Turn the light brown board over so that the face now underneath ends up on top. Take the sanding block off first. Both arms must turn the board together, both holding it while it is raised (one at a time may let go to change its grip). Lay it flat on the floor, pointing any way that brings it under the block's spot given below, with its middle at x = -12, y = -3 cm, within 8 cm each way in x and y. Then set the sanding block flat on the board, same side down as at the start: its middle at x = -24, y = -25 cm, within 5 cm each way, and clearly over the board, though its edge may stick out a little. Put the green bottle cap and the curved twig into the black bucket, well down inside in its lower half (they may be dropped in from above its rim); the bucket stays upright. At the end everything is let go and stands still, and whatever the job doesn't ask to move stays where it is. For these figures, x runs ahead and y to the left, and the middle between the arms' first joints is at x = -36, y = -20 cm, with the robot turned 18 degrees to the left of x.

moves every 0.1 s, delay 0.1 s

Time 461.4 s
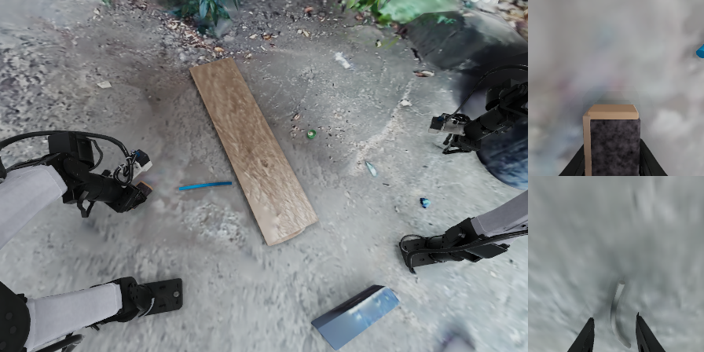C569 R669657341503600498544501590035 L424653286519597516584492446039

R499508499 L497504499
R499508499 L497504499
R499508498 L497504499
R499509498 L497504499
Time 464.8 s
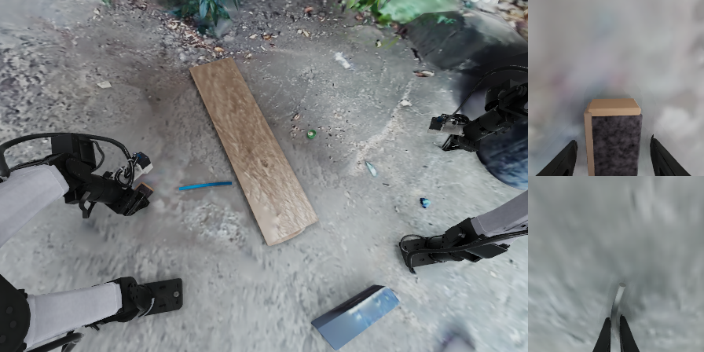C569 R669657341503600499544499590007 L423654285518598511583491445064

R491476502503502503500 L500472507505499500500
R484463506507504504500 L501469508506499501500
R479452511511505505500 L501469508506500501500
R479443515515507505500 L504472507505499500500
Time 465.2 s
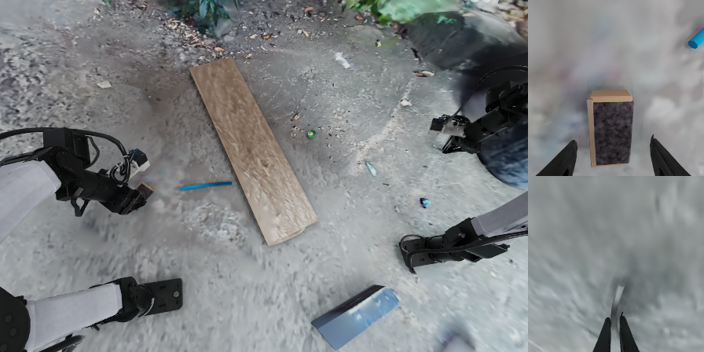C569 R667653338499600497547504588007 L423648285518598511584491446064

R478440516516507506500 L508475506505498500500
R478440516516507507500 L511477505504497499500
R484452516514505505500 L508480505505497499500
R487450515515505506500 L512483505504495499500
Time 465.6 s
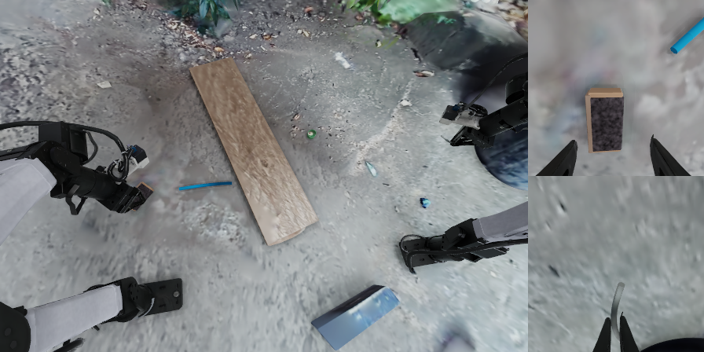C569 R662640339493600507553498585007 L425644285518598511584491447064

R489446513515506507500 L517485503503494498500
R491438513517507508500 L522486501503492497500
R494445514517506506500 L516487501503493498500
R497445511517507506500 L518489498502492497500
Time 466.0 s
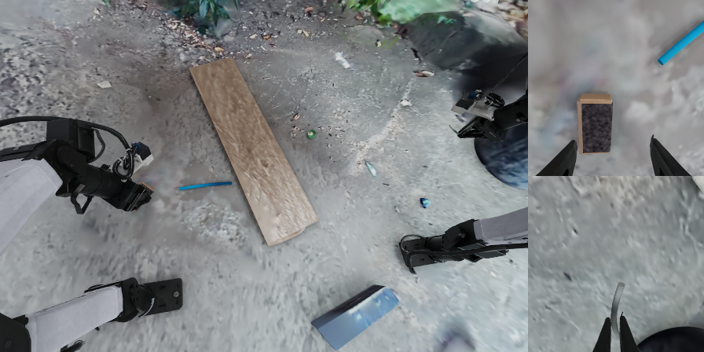C569 R660630340487598515557495582007 L429642285518598512586491450064

R496443508515507507500 L521493495500491496500
R496437508517508508500 L525494493500491496500
R496444510516507506500 L520495492500492496500
R494444508516507507500 L521497491499491496500
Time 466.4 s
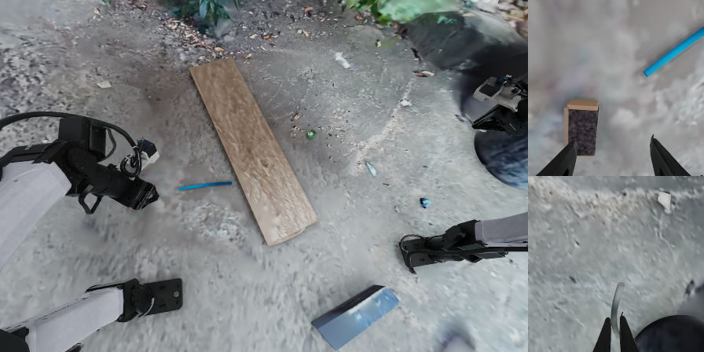C569 R660617341482595527564490576007 L435641285518598513589489456064

R493442506516507508500 L523497492499491495500
R494436506517508509500 L526498491499490495500
R495443505515506506500 L520498493500492496500
R493443505516506507500 L520497493500491495506
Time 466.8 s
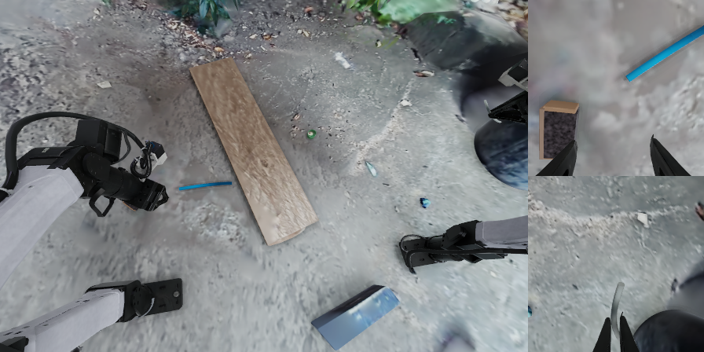C569 R660605342477590538570488570007 L441641284519597511592486463064

R493442503515507508500 L522498494500491495506
R493435502517508509500 L526498493500490495500
R493443502515506506500 L521497493500492495500
R491442501515506507500 L521497493500491495500
